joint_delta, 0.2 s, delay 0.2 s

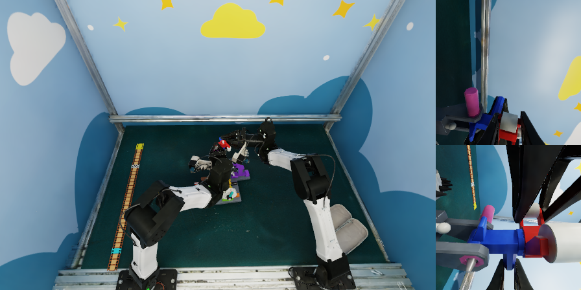R joints 23 140 97 48 -68 -92, 502 30 187, 7 100 3, -11 -2 99, 12. L joints -43 108 57 45 -48 -101, 443 60 204, 99 7 -8, 7 13 99, 24. Camera -112 78 906, 63 -3 -78, -2 -100 2

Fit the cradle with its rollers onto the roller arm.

R502494492496516488488 L467536571412353445476
